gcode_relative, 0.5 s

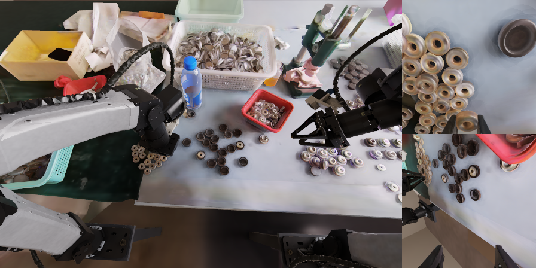R 264 -242 151, -1 71 -71, 0 -71 -71, 52. L 256 136 46, 0 1 -100, -28 -96 0, 21. Camera 55 2 550, 47 4 -88, 4 -100 -2

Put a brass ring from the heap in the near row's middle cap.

T1 G91 G1 X0.0 Y0.0 Z0.0 A0.0 B0.0 C0.0 S51.5
T2 G91 G1 X-5.3 Y-52.4 Z5.1 A-0.3 B-0.4 C-0.1 S15.5
